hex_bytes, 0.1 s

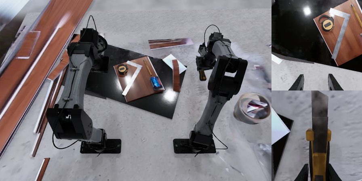R 368 807 595, -1 99 17, 100 0 6, 30. L -172 638 484, 7 91 40, 99 -1 -13, 41. Camera 874, -2 87 49, 100 2 0

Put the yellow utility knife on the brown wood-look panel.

7E877C80080A7EF815D3A8008008008008008008B3
